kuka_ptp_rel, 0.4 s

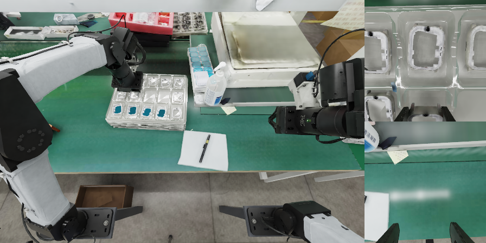R joints 5 61 56 -56 4 6, 260 -297 184, 48 -2 -88, -4 -100 0, 58. L joints -17 122 102 -56 -4 -13, 452 181 91, 26 0 -97, -6 -100 -1, 36. Camera 57 -4 565, 47 -1 -88, -1 -100 0

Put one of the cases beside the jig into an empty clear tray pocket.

R: GRIP(58.2)
L: PTP_REL {A1 -0.25, A2 0.37, A3 0.06, A4 0.06, A5 -0.13, A6 -0.16}
L: GRIP(51.0)
